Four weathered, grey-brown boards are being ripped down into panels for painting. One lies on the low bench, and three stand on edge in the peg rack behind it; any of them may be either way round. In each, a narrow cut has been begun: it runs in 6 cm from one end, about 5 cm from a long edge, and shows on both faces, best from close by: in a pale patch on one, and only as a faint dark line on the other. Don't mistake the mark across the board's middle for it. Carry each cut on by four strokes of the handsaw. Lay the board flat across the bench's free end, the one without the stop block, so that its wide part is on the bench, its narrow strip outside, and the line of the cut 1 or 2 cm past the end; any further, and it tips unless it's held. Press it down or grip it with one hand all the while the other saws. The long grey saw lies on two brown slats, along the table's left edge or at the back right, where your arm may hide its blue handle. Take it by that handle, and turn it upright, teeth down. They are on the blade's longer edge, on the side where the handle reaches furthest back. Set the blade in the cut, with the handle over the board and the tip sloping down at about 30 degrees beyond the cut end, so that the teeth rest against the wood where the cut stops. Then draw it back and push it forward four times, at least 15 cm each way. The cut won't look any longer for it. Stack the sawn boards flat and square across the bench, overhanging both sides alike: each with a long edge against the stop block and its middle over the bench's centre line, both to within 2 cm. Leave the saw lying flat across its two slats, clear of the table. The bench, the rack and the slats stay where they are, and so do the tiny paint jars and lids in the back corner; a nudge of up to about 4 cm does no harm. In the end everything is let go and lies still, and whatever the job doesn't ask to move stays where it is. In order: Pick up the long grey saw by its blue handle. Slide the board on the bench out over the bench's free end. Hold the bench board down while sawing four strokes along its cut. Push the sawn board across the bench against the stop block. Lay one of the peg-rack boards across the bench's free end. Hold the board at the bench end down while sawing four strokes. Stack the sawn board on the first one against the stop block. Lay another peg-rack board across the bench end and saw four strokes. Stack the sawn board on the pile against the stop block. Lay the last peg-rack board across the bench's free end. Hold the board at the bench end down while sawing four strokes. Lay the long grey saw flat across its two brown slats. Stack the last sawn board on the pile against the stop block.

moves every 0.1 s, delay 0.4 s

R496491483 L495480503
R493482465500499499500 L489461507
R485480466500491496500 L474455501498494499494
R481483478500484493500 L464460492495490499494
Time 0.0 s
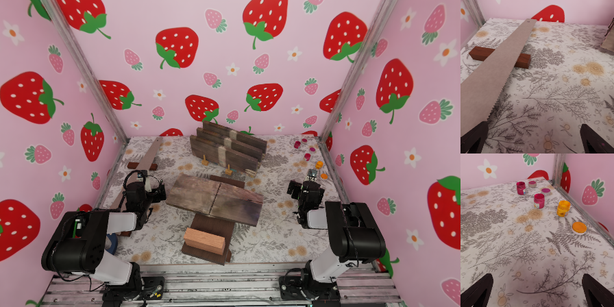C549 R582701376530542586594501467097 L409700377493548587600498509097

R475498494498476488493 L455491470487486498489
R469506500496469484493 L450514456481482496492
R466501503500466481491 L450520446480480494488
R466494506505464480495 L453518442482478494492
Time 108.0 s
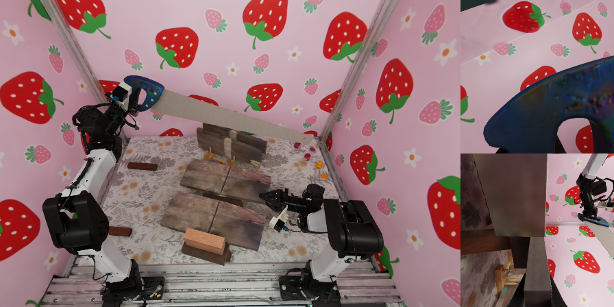C549 R526680348403502524498400502019 L419592408545460580581555481027

R495479497511497500490 L499505504
R495479497511497500490 L499506505
R496480498511497500490 L499506504
R497481499512498500490 L499506504
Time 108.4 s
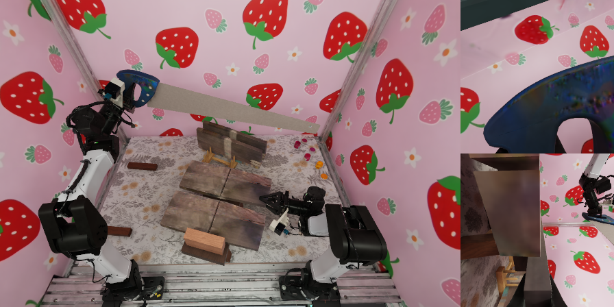C549 R526680346403502524498400502019 L418585404542454578584552485027

R500484501511499500490 L499506504
R501486503511500500490 L499505504
R501488504511501500490 L499505504
R501490505510501499490 L500505504
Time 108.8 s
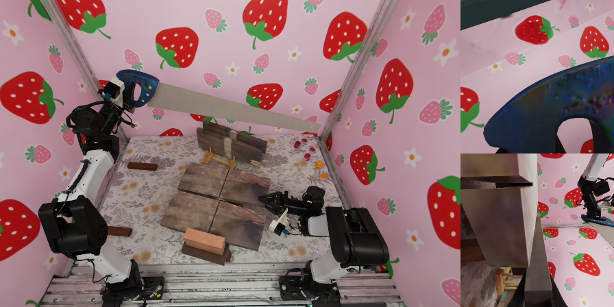C549 R525678345402502522499400503019 L418585404542454578584551485027

R501494505507502499490 L499505504
R501497505504502500490 L499505504
R501498505502502500490 L500505504
R501499505 L500503502
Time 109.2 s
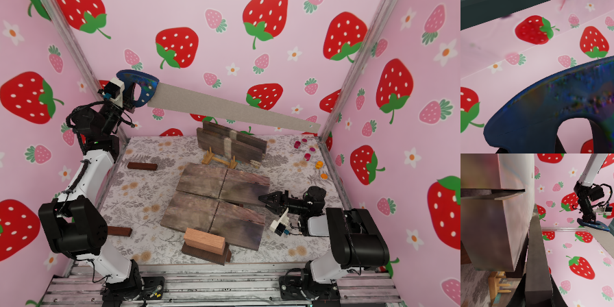C549 R525676344402500520499400498020 L418585404542454578584551485027

R501502505
R501503505498502500490
R501504505498502500490
R501504505498502500490
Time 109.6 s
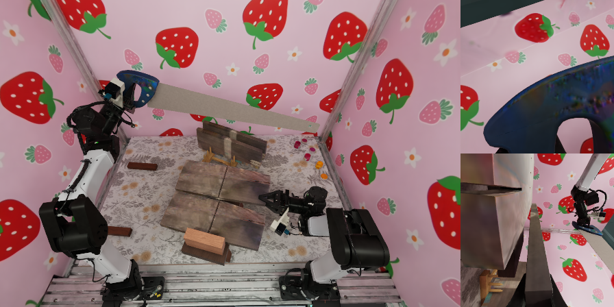C549 R525674344402499520499400491020 L417586405542455579584551484027

R501504504498502500490
R501503503
R501501502
hold
hold
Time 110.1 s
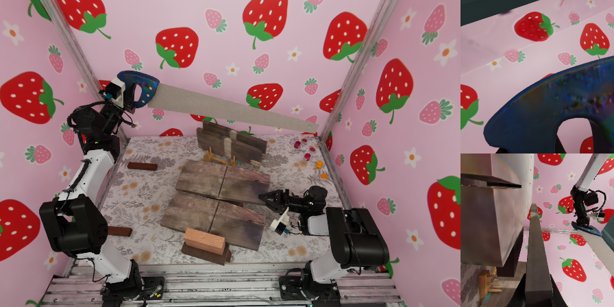C549 R525674345402499520499400492020 L417587405542455579584551484027

hold
hold
hold
hold
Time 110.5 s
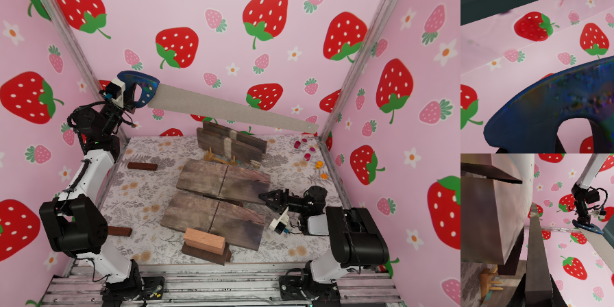C549 R525674345402500521499400492020 L417587405542455579584552484027

hold
hold
R500505499498500500490
R500511499497500500490
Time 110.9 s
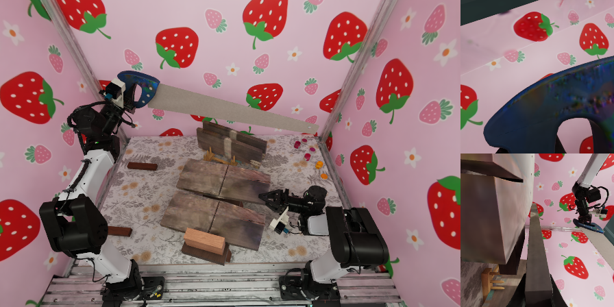C549 R525675346402500522499400493020 L417587405542455579584552484027

R500516499495500500490
R500520499493500501490
R500520498494500501490
R500519496495500501490
R500515495495501500490
R500514495493501500490
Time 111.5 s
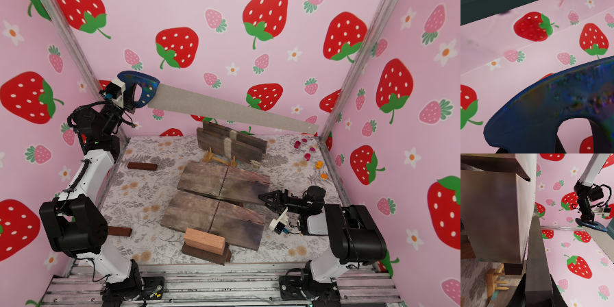C549 R525677346402501522499400497020 L417587405542455579584552484027

R500513495491501500490
R500514494491501500490
R499514495491501500540
R499513495491501500540
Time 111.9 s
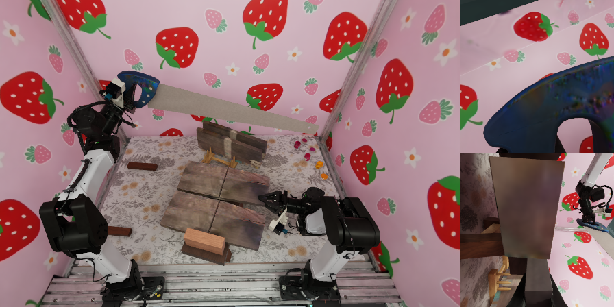C549 R525679347402500521499400495020 L417587405542455579584552484027

R500513495489501501540
R500515495485501502511
R500517495483501502506
R499516496484501502500
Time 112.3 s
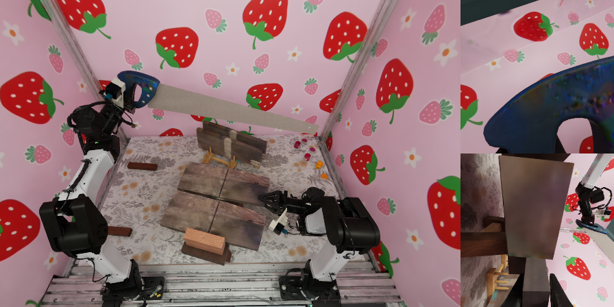C549 R525679347402500521498400490042 L417587405542455579584552484027

R500512498487500501500
R500509499490500501500
R504506514493500501500
R507502528497501500500
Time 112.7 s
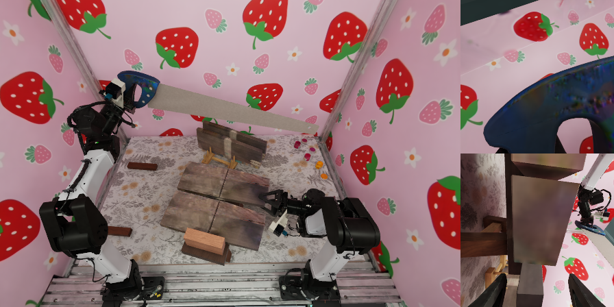C549 R525680345402500521498400491067 L417587405542455579584552484027

R510499540
R512496544
R512498542501500500495
R512500540501500500495
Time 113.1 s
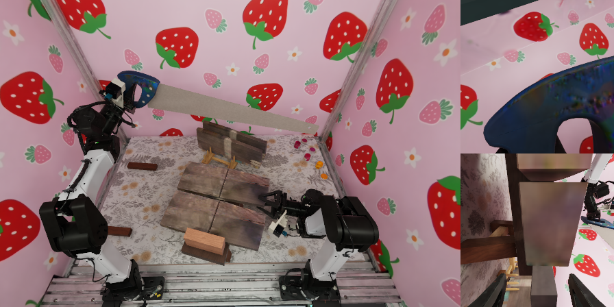C549 R525683347402501522499400502068 L417587405542455579584552484027

R508499525
R504498512
R501498501
R500498500502497500500
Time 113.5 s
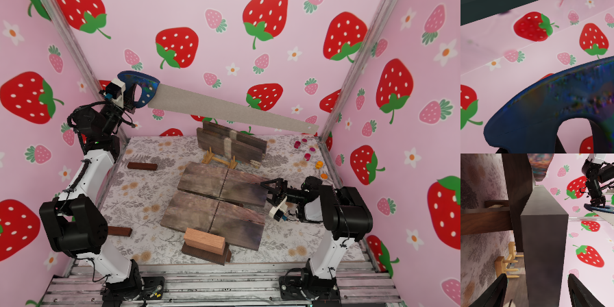C549 R529683361403501525499400503065 L417587405542455579584552484027

R500497500502497500460
R501497500503497500460
R501497500503498500460
R501501499500499500476
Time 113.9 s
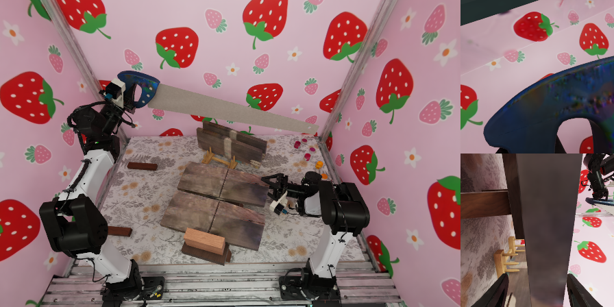C549 R530683366403502526499400504064 L417587405542455579584552484027

R500504498498500500482
R500504498498500500482
R500503498499500500482
R500485497502499500490
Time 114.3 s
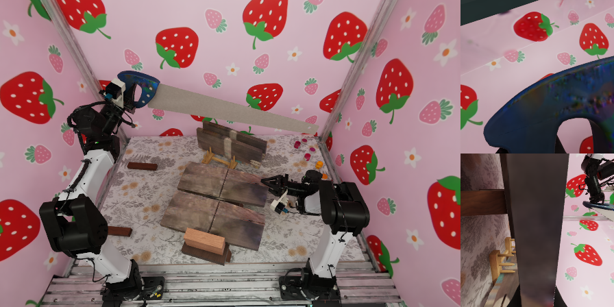C549 R530681367403501524499400500019 L417587405542455579584552484027

R500467497505498500490
R499456491507497500490
R498446485509496500490
R495448473512496499490
R493454462514496499490
R490464454514496500490
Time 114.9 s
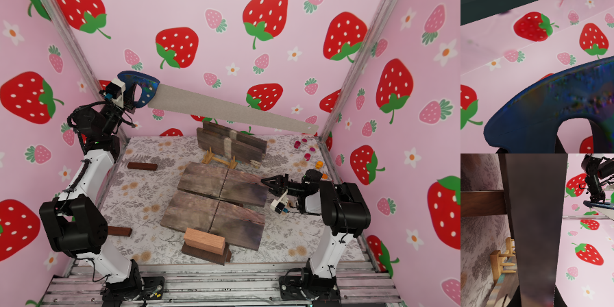C549 R530681366403501524499400503019 L417587405542455579584552484027

R489469452514495500490
R487470450515493500490
R483469444517488500490
R480474441514485500490
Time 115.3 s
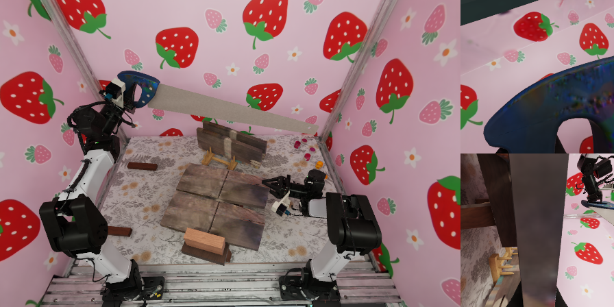C549 R530676360404503527499400506020 L417587405542455579584552484027

R478481440510483501490
R478480450511481501490
R480478462513481501490
R482475472515481501490
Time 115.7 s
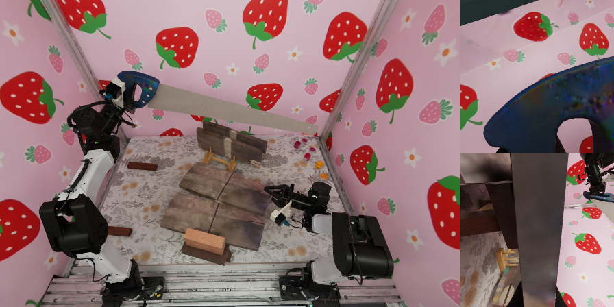C549 R531675352408504539499400508019 L417587405542455579584552484027

R482475472516481501490
R482475472517481501490
R483475472517481501490
R486475474518483500490
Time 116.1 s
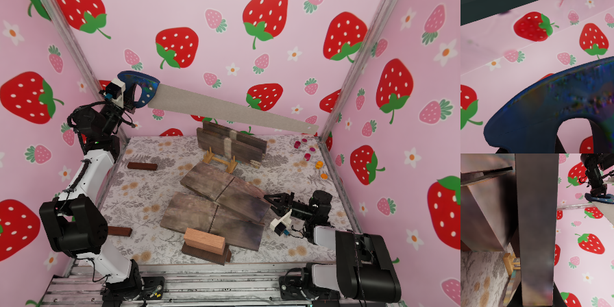C549 R530677345408506539499401513019 L417587405542455579584552484027

R490477477517485500490
R494480482514487501490
R498484489510491501490
R502487498509497501490
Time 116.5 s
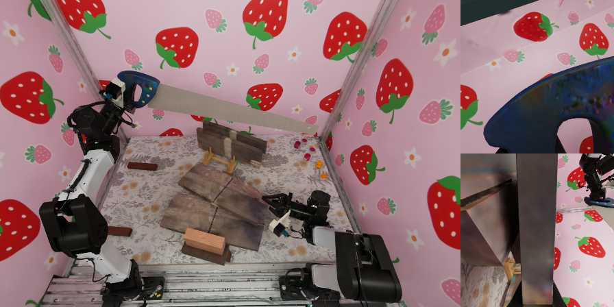C549 R527676343407505536499401512019 L417587405542455579584552484027

R504490508506503500490
R505494514504507500490
R505498517500509500490
R505499517499509500490
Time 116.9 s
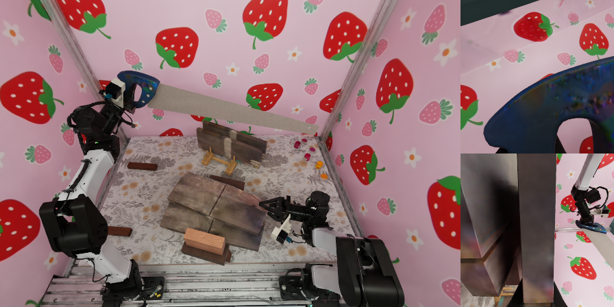C549 R524672335402501519500400503019 L417587405542455579584552484027

R505501516498509500490
R504501514498508499490
R503501511499506499490
R502500508499504499490
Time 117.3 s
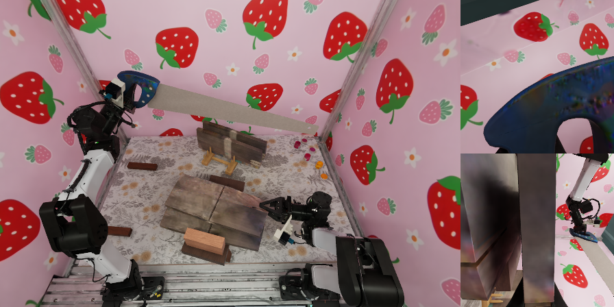C549 R524670334401499516500400497020 L417587405542455579584552484027

R500498502
R499497498
R498495495504497500490
R498495494504496500490
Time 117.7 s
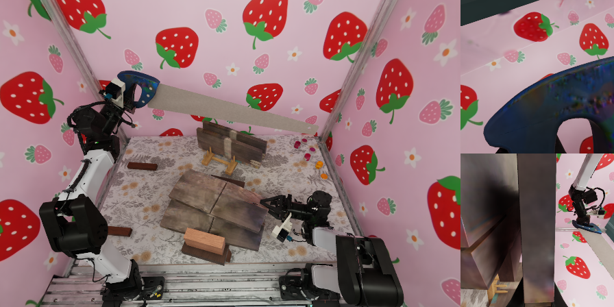C549 R525671338403501523499400500020 L417587405542455579584552484027

R498495495504496500490
R498495495504496500490
R498496495503497500490
R499497496502498500490
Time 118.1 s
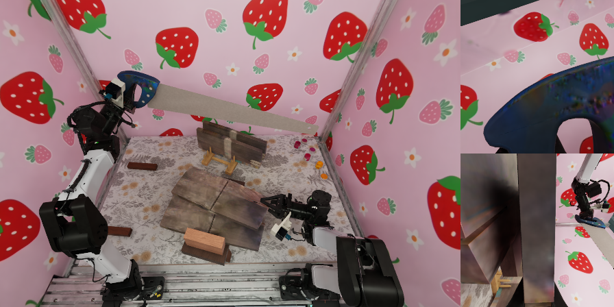C549 R525672339404502526499400502020 L417587405542455579584552484027

R500499498
hold
R500502502
R500502503
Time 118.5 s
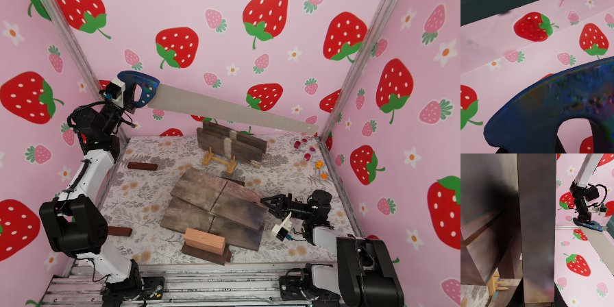C549 R525671338403501524499400500020 L417587405542455579584552484027

R501502503
R501502503
R501502503
R500502503
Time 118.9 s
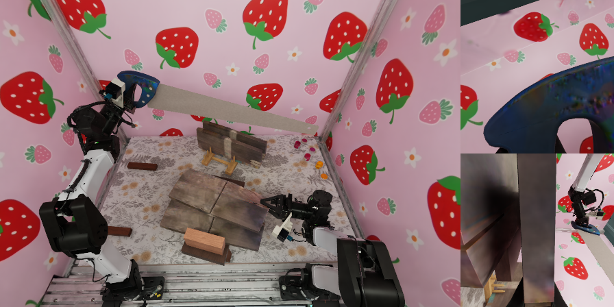C549 R525670337402500522499400498020 L417587405542455579584552484027

R500502502
R500502502
R500502501
R500502500
R500502499
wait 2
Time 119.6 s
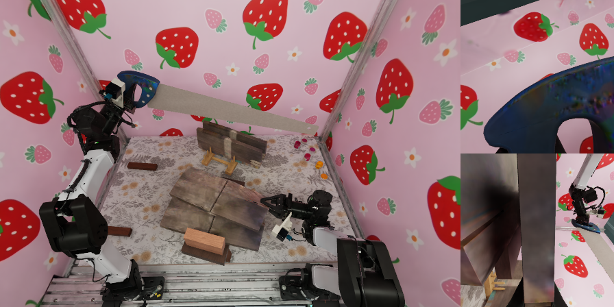C549 R525670338403501524499400498020 L417587405542455579584552484027

hold
R499497495499496501490
R498494492498494500490
R497496488497491500490
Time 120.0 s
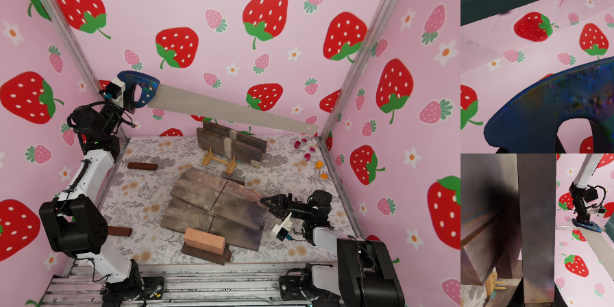C549 R525670338403501524499400498020 L417587405542455579584552484027

R497498485497489500490
R497504485499489501490
R497510485499490501490
R497514486499491501490
R498517487499492502490
R498520486498492502490
